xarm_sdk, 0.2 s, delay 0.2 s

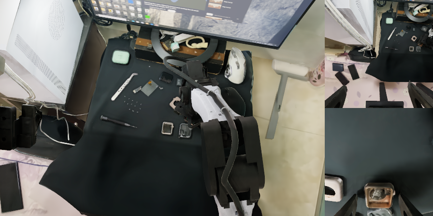R 428 -87 16, 1 -1 -100, -43 -90 0, 57. L 277 250 437, 46 1 -89, 4 -100 0, 92. Camera 173 -28 949, 28 4 -96, 13 -99 0
right.set_servo_cartesian([427.9, -86.7, 15.9, 179.9, -0.6, -25.7])
right.set_gripper_position(532)
left.set_servo_cartesian([277.4, 250.4, 437.2, 179.8, -27.3, 2.1])
left.set_gripper_position(850)

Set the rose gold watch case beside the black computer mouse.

right.set_gripper_position(398)
left.set_servo_cartesian([277.5, 250.4, 437.2, 179.8, -27.4, 2.1])
